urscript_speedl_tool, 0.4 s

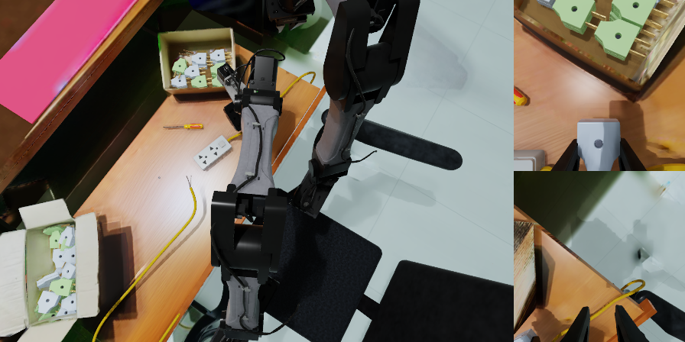R 72 560 495, -3 99 15, 98 0 19, 26. L -52 651 306, -35 86 37, 79 6 61, 36. Camera 698, 0 98 20, 100 0 0

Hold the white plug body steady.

speedl(in_tool([-0.072, -0.102, -0.022, 0.35, -0.05, 0.25]), a=5) # right
rq_move(160) # right
speedl(in_tool([0.008, -0.088, -0.053, -0.26, 0.00, 0.38]), a=5) # left
rq_move(163) # left
